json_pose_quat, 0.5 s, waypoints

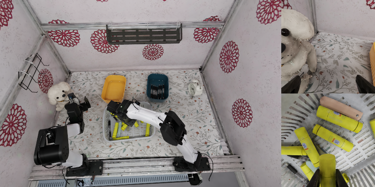R 258 54 91, 21 -4 -98, -58 -81 -9, 24. L 395 383 130, 91 27 -30, 29 -96 1, 92. Camera -113 1 951, 55 -3 -83, -4 -100 1
{"right": {"position": [0.258, 0.054, 0.091], "rotation": [0.012, -0.944, 0.311, -0.109], "gripper": 0.024}, "left": {"position": [0.395, 0.383, 0.130], "rotation": [0.081, -0.798, -0.123, -0.584], "gripper": 0.092}}

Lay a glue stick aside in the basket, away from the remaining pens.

{"right": {"position": [0.252, -0.014, 0.044], "rotation": [-0.061, -0.880, 0.453, -0.130], "gripper": 0.013}, "left": {"rotation": [0.081, -0.798, -0.123, -0.585]}}
